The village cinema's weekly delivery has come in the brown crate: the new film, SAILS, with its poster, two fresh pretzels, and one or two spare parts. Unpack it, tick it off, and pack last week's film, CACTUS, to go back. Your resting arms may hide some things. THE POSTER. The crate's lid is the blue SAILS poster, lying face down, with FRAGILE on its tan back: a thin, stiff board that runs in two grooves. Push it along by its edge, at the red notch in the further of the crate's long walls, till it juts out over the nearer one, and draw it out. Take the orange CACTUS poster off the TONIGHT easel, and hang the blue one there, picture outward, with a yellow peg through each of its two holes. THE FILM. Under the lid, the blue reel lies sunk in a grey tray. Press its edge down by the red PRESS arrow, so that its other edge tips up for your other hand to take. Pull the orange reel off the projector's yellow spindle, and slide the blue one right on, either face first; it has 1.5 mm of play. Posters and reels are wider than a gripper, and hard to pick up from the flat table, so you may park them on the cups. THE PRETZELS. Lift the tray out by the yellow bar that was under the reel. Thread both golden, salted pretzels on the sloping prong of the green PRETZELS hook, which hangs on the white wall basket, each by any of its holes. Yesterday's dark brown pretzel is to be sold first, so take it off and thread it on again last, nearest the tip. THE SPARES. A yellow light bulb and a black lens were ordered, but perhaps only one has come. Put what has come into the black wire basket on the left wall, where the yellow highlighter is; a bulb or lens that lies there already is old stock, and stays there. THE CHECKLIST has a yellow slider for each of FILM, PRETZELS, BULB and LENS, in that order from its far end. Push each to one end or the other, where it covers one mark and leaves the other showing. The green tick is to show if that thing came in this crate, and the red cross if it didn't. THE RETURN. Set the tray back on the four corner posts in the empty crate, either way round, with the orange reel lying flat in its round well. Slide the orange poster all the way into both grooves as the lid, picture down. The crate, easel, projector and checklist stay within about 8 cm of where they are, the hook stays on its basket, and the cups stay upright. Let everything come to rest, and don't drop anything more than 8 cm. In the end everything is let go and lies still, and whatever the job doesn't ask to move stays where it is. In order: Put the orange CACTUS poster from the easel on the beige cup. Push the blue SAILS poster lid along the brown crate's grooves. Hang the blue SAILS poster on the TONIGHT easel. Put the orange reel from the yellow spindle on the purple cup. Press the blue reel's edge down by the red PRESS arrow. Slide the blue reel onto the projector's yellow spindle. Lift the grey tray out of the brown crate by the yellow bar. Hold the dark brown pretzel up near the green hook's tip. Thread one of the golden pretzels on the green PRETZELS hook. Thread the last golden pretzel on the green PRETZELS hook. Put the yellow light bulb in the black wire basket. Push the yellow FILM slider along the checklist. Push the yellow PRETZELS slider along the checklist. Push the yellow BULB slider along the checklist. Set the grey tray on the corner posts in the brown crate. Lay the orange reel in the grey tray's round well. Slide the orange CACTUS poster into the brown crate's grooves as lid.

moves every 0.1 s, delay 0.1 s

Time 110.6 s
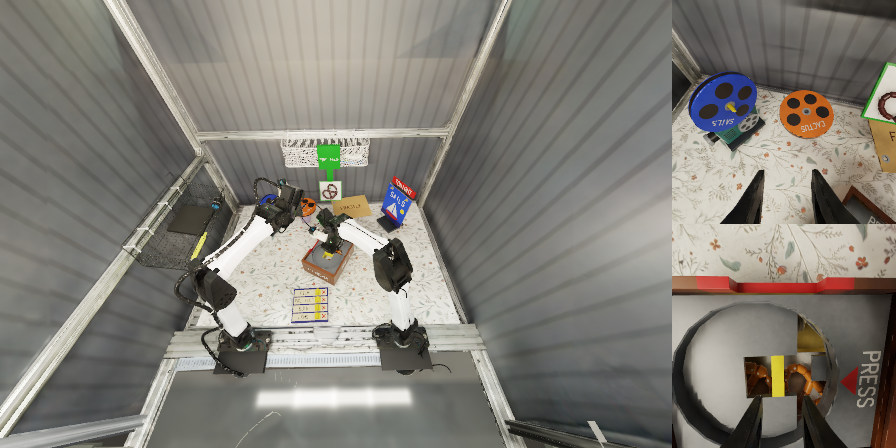C551 R488697373480597516548496588029 L446649399481556581597499524033

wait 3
R500507500499500499500
R500514500498500498500
R500520500496500497500
R500525500495500497500
R500522500496500497500
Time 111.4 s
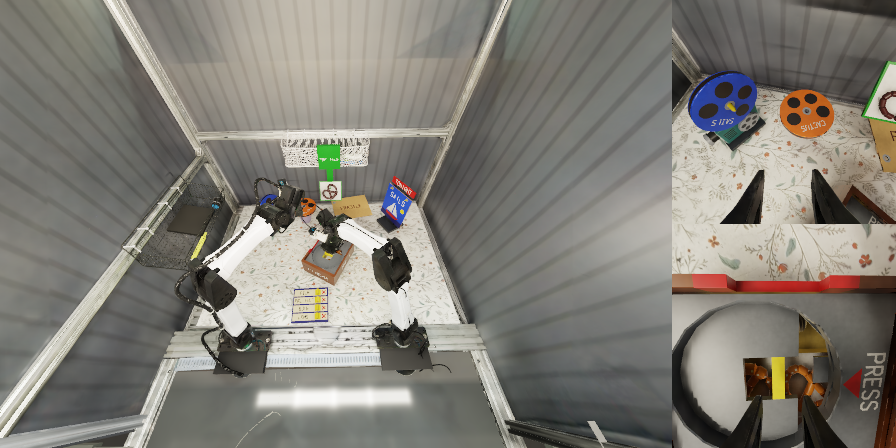C551 R488700373482597513548497588029 L446649399481556581597499524033

R500518500497500498500
R500515500498500498500
R500515501497500498500
R500517501497500498500
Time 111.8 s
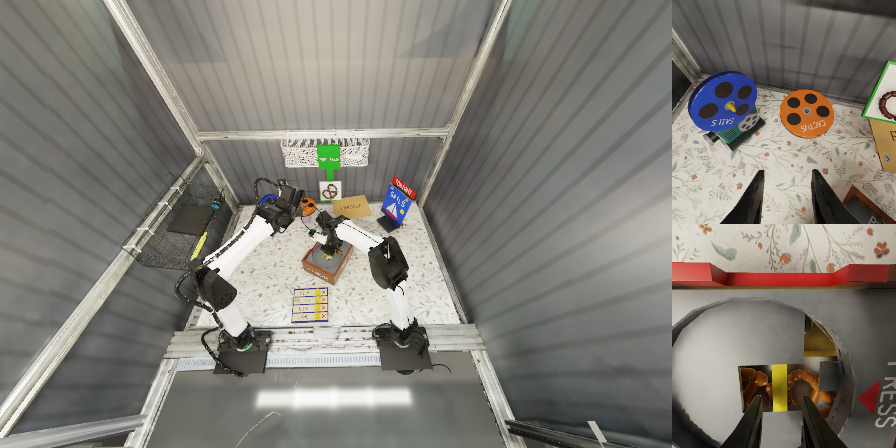C551 R488704373483598511548498588029 L446649399481556581597499524033

R500518501497500498500
R501516500497500498500
R500514500498500498500
R500511501
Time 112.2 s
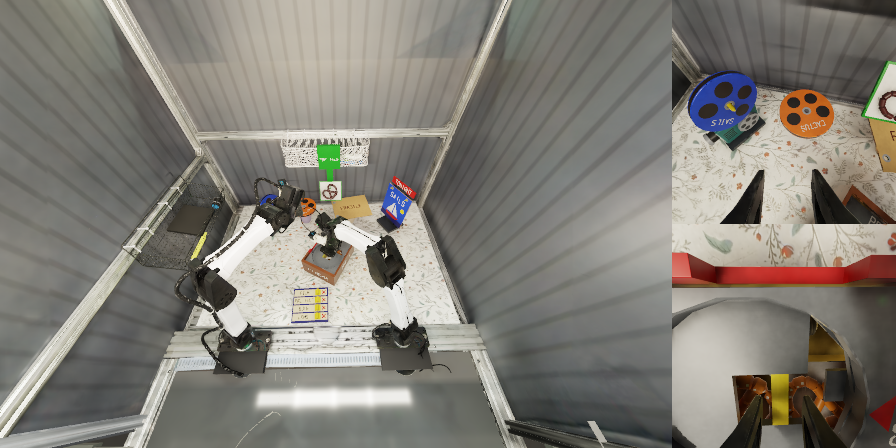C551 R488707373485598509547499588029 L446649399481556581597499524033

R500509501
R500507501
R500507501
R500507501
R500507501
R500506501
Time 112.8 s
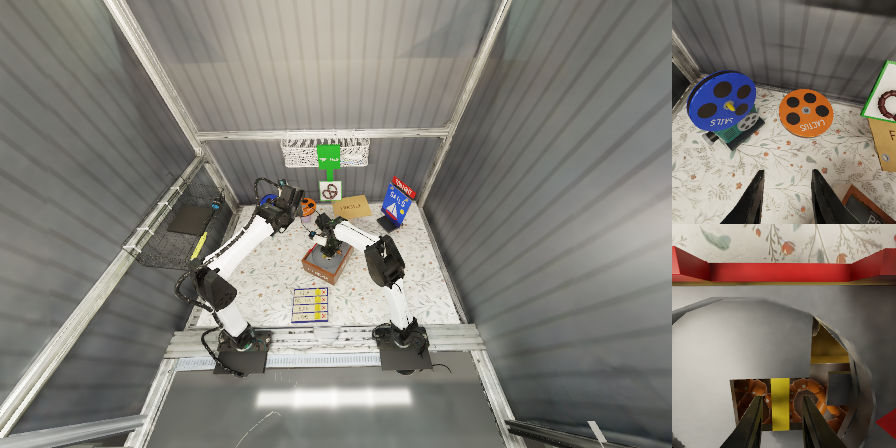C551 R488708373486599508547499588029 L447649399481556581597499523033

R500505501
R500502501
hold
hold
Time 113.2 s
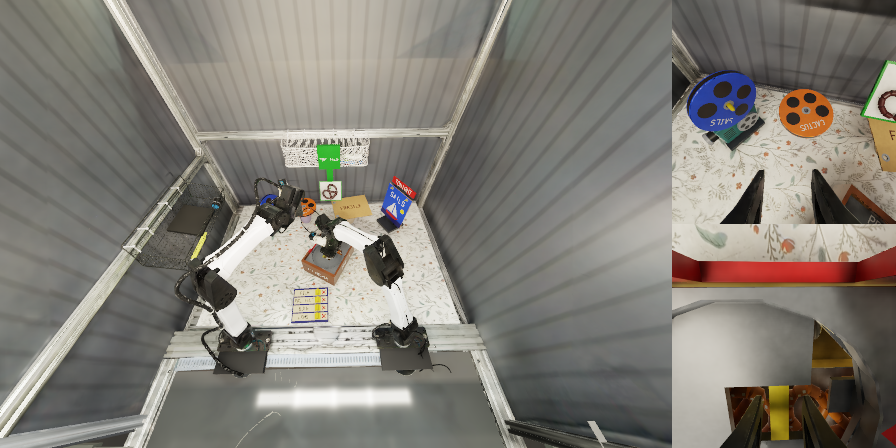C551 R488709373486599508548499588029 L447649399481556581597499523033

hold
R501500499499500500471
R500500499499500500471
R501500500500500500489
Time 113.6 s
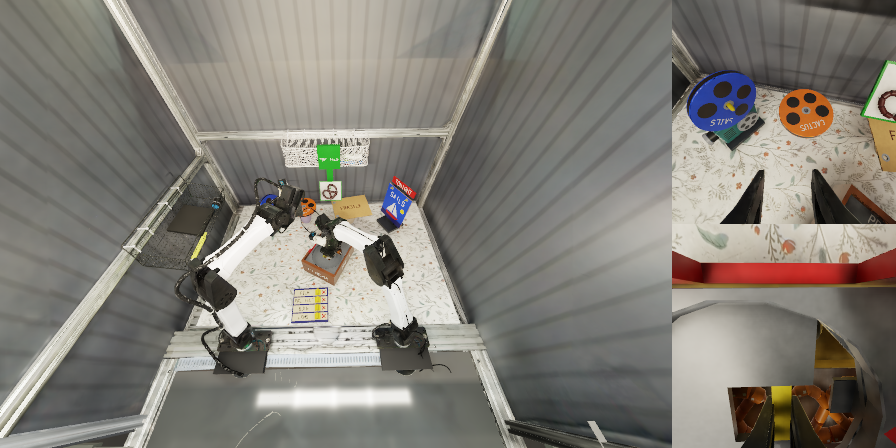C551 R488709373486599508547500588012 L447649399481556581597499523033

R501500500500500500490
R501500500500500500490
R503496497498500499490
R505491494497500498490
R504489495
R503488497499500499490
R503489497
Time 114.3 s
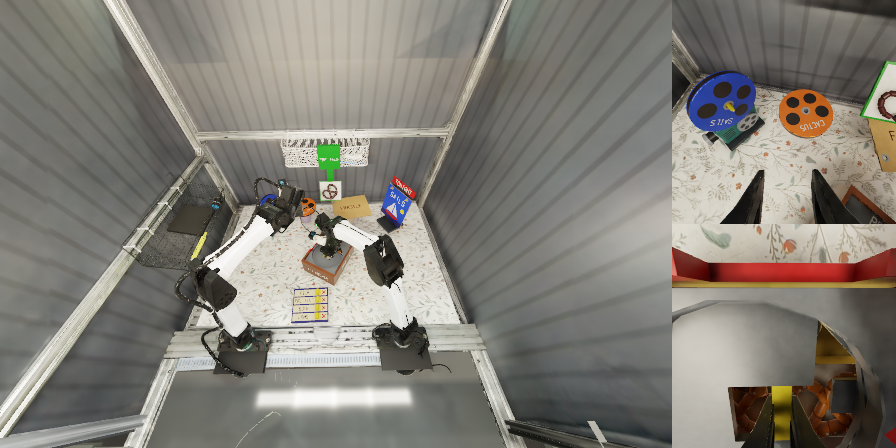C551 R488707373486599507547500588012 L447649399481556581597499523033

R503489497
R503487497
R503486497
R504485496
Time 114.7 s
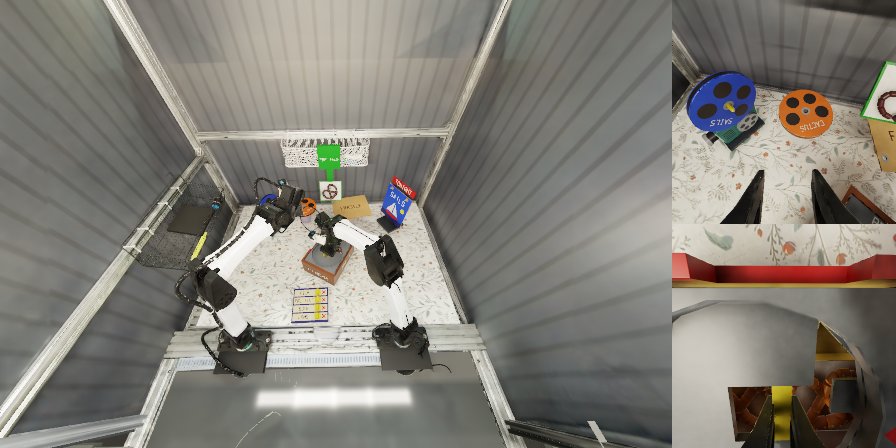C551 R488706373487599507547500588012 L447649399481556581597499523033

R505485495498500499490
R505482494
R506479493
R506479491497500498490
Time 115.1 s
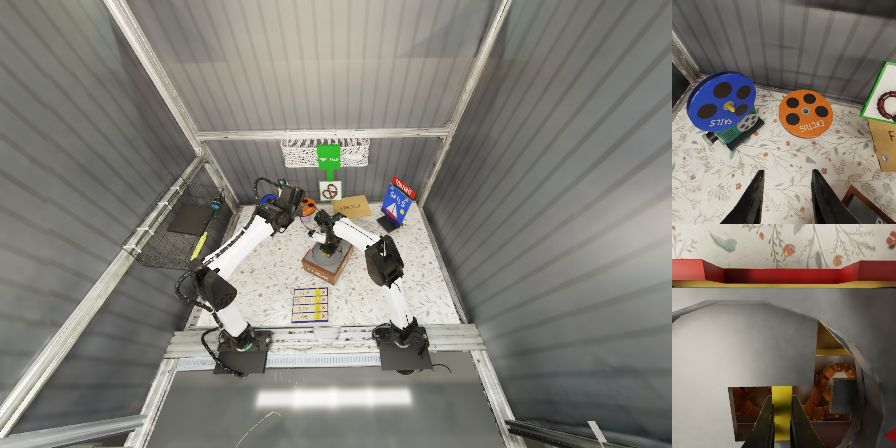C551 R488703373487599506547501588012 L447649399481556581597499523033

R508477490497500498490
R505468494499498499490
R504462497501496501490
R517466496504496503490
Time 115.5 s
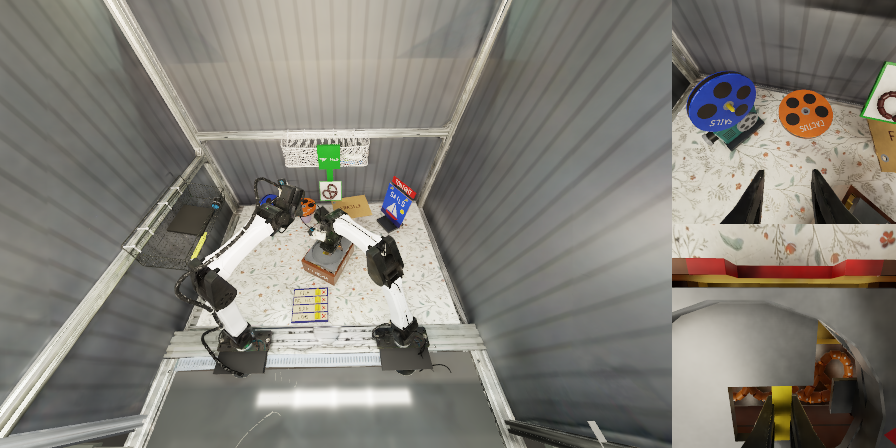C551 R488696372487599505547501588012 L447649399481556581597499523033

R532475492504497503490
R540482488504497503490
R541479489505497504490
R538479489506496505490
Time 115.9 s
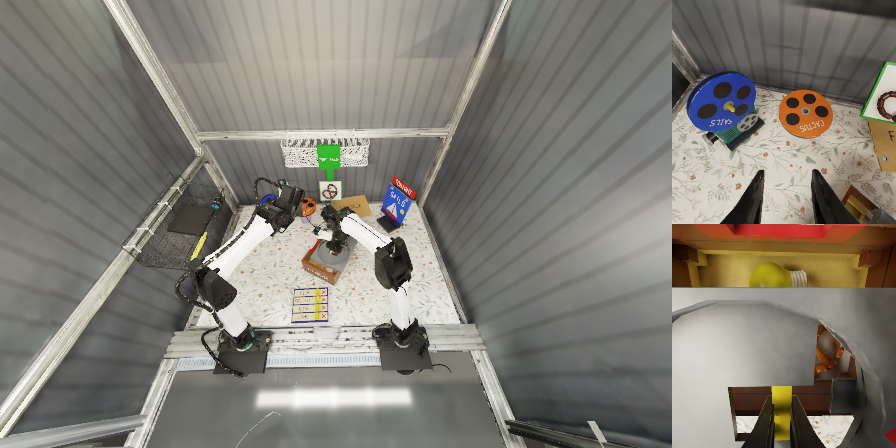C551 R499693369488599506546500589012 L447649399481556581597499523033

R537483485504495505490
R528486487503495504490
R529488488503496504490
R531490486503497504490
